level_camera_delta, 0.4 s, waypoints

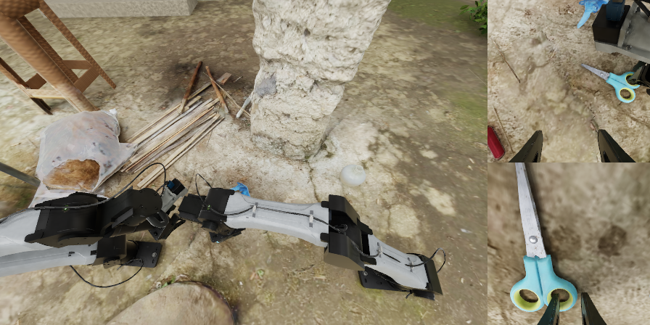R -71 606 117, 0 100 0, 93 0 36, 22. L -219 518 149, 37 87 34, 74 -5 -67, 55. Camera 622, -3 84 54, 100 4 0

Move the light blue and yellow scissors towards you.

R502505500500500499499 L500500500500500500501
